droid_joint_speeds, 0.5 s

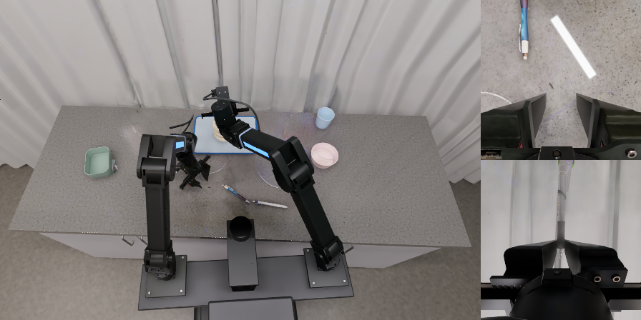R joints 35 134 102 9 29 10, 577 51 270, 93 6 -37, -8 100 -4, 10. L joints -8 133 79 -45 17 -57, 341 150 59, -21 -27 -94, -78 63 -1, 36. Camera -148 28 1116, 49 -3 -87, -6 -100 0

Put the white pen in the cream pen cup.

[0.02, 0.10, 0.17, -0.08, 0.03, 0.01, 1.00, 0.00, 0.00, 0.01, -0.01, 0.00, 0.01, 0.57]
